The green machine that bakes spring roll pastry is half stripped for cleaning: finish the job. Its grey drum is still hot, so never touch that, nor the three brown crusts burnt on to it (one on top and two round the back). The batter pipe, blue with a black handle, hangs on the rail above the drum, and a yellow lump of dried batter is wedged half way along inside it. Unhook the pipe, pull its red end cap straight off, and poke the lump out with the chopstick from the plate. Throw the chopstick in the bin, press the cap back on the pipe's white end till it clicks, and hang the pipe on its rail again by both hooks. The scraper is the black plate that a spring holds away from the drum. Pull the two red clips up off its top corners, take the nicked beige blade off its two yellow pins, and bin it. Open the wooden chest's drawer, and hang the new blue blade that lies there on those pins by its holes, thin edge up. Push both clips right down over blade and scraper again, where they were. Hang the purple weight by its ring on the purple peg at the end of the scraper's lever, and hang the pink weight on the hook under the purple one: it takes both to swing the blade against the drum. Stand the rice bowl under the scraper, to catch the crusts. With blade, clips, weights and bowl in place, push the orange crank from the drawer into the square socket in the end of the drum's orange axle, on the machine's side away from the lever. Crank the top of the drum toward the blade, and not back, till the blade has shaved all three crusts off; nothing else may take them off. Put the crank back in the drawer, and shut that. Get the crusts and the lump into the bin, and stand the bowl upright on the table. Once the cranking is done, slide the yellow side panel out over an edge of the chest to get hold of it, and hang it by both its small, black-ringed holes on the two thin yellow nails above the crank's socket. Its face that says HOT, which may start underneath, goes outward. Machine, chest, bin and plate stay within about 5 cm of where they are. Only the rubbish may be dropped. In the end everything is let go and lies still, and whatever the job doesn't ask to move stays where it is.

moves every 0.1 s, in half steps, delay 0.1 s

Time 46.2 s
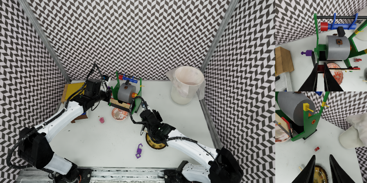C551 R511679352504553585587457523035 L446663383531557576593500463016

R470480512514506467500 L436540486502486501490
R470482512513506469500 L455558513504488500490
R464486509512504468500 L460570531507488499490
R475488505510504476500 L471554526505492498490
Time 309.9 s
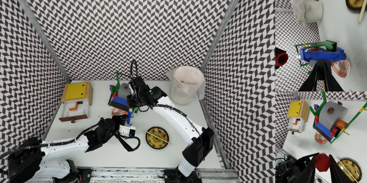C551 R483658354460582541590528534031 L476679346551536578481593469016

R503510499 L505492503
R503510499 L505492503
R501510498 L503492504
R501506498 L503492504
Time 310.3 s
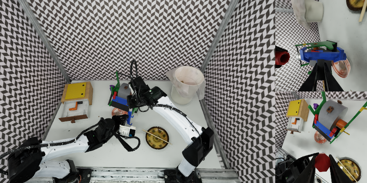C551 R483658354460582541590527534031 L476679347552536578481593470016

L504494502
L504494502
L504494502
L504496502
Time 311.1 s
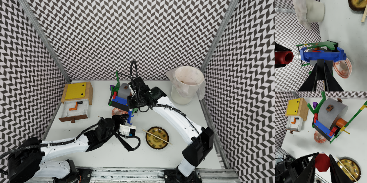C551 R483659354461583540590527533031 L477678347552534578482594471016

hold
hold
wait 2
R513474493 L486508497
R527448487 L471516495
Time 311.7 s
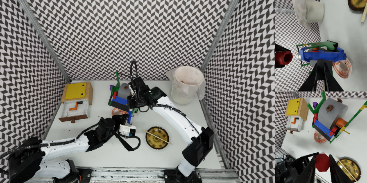C551 R483659354461583540590527533031 L477678347552535578482594470016

R541470498504494500490 L465524494492496494490
R551500510512488499490 L462532490484494487490
R555536514513482497490 L467528495480492481490
R546546519517480497490 L474524494476490477490
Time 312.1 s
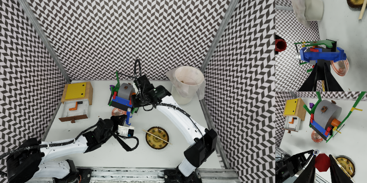C551 R491660355463584540591524533031 L474680347551535579484593468016

R532538530523476503490 L481524493472490475490
R528532534529476505490 L487522491469488473490
R512508529526480506490 L487522491474492480490
R513506531528480507490 L487522491473492482490
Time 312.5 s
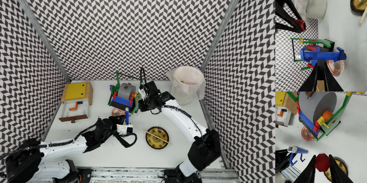C551 R500674357464585538589520540031 L472682347550537578497591459016

R514510534528478507490 L487520494472490479490
R526530533527478505490 L487518496470488476490
R520516528522482504490 L491512496476490481490
R516514530524480505490 L491510496475490479490
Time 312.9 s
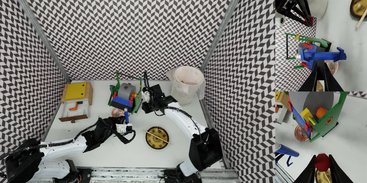C551 R505682361462583541587517547031 L471684347550541576506586449016

R514516534527478505490 L493510496473490478490
R525538535525478504490 L492512498471488474490
R519528530519482503490 L492510498476490481490
R517532533519482503490 L495510497476490481490
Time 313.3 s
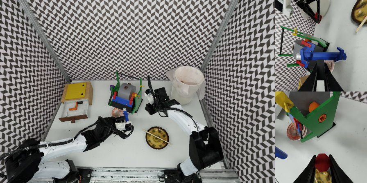C551 R510689365459580544583513554031 L471685347550544575518580442016

R516538535521478502490 L493514496472490479490
R525554535521478502490 L493516496470488476490
R518540527517482502490 L493516496476492481490
R517538529518480500490 L494518495474492480490
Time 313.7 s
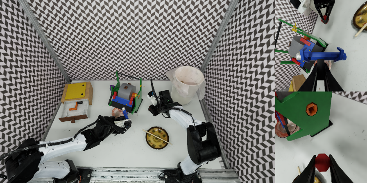C551 R516698369457578546580509559031 L471686347550546573528572436016

R517536533521478502490 L494518495472490479490
R524550537522476500490 L493520496469488478490
R521542526517482502490 L495518497475492483490
R515534523517482502490 L495520497471490479490
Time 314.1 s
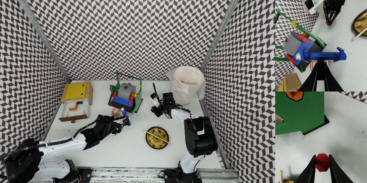C551 R521707373455576547576505565031 L470687348552547571538562431016

R508524524519482503490 L493524496463488475490
R503514521516484504490 L494524495468488479490
R499526511510488503490 L496522494467488477490
R494526504507492504490 L497524492467490477490
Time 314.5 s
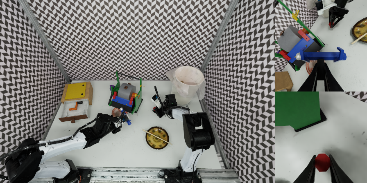C551 R524712376454574549573500569031 L470688348553550569548549428016

R490528502507492504490 L494524495467488477490
R491528500504494504490 L493524496465488476490
R490522502504494504490 L494522495465488476490
R489514504504494504490 L496522494467490477490
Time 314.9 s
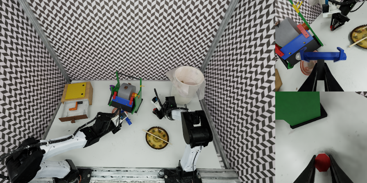C551 R524717376453574549572499570031 L469690348554552566558534426016

R490508502504496504490 L497518492472492484490
R491504500502496505490 L497520492468490479490
R492500498502496505490 L496522494462488472490
R492500498502496505490 L494526495458484468490
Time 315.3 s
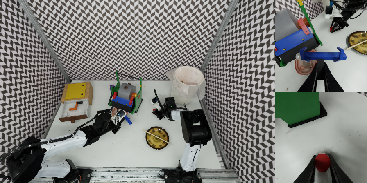C551 R524719377453573550572498570031 L469691348557553563564519426016

R492500498500496504490 L494528495454482466490
R492502498500496504490 L496522489464488473490
R493502496 L498516490475494483490
R495500497 L498512490485498490490
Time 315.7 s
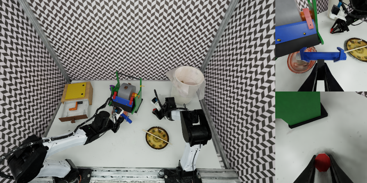C551 R524719377452572550571499570031 L469693349559555559572498430016

L498512490489500495490
L495512493490500497490
L495512493492500498490
L495512493494500499490
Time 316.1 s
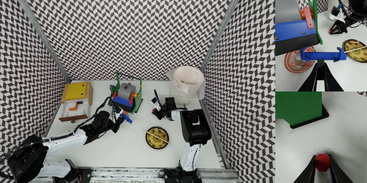C551 R523719376451572549570500571031 L469693349560555558572494431016

L495514493
L495512493
L494512495
L494512495
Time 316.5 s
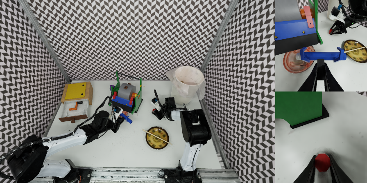C551 R523719376451572549570500571031 L469694348561555557572492431016

L496510496
L497506496
hold
hold
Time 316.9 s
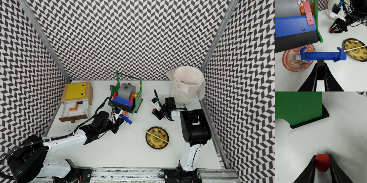C551 R523719376451572549570500571031 L468695348561556556572491431016

R500500500500500500521
R500500500500500500521
R500500500500500500519
hold
hold
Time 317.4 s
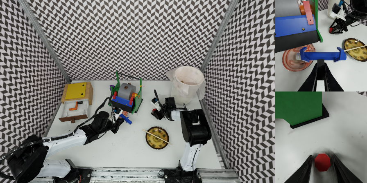C551 R523719376451572549570500571050 L468695348561556556572491431016

hold
R508478493
R516454486
R522434473
R525416463502498501500
R520436438500492500475
R516468414496488500475
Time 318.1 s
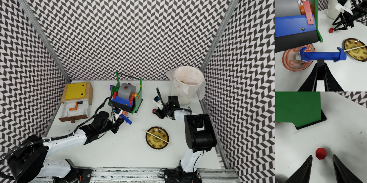C551 R527710374451571551571498571045 L468695348561556556572491431016

R514494402493486501486
R512500401493484501500
R510492404497484501500
R507486410499484502500
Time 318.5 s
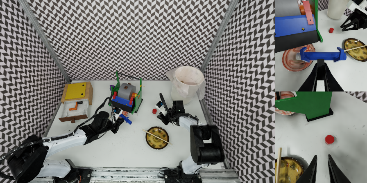C551 R530708360449572547567499574026 L468695348561556556572491431016

R506488407499484502500
R507490405499482502500
R507494405497482501500
R506494403496482503500
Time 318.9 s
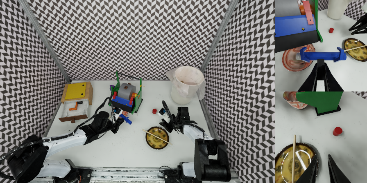C551 R533707345446572544561498579026 L468695348561556556572491431016

R505496402496482503500
R504498403495482502500
R499500426494486504500
R496500433494486504500
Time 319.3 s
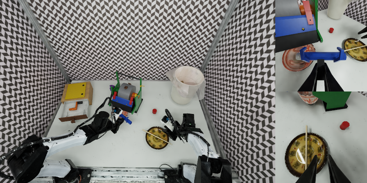C551 R535706334444572542557496582026 L468695348561556556572491431016

R496502437493488505500
R496500440493490505500
R496496446494490504500
R494498454493490505500
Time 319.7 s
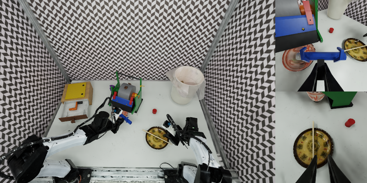C551 R536706327443572539553496584026 L468695348561556556572491431016

R492498458493492505500
R493500461493494505500
R492498462495494506500
R494498463495496506500
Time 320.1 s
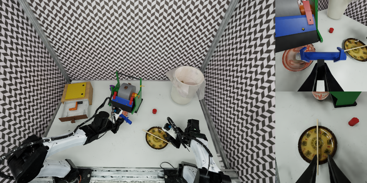C551 R536706323442572537551496586026 L468695348561556556572491431016

R494498468495496506500
R492498471493496505500
R490496479495496506500
R491496482495498506500
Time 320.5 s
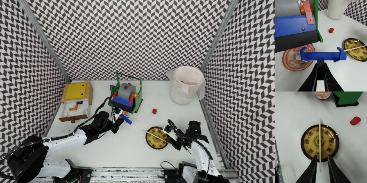C551 R536706320441572536550496587026 L468695348561556556572491431016

R491496487495498506500
R493496487495500506500
R494496490496500504500
R496496494
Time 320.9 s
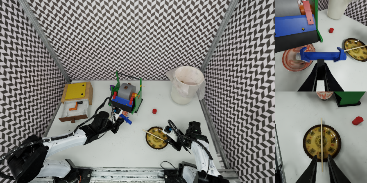C551 R536706319440572535549498587026 L468695348561556556572491431016

R497498496
hold
hold
hold
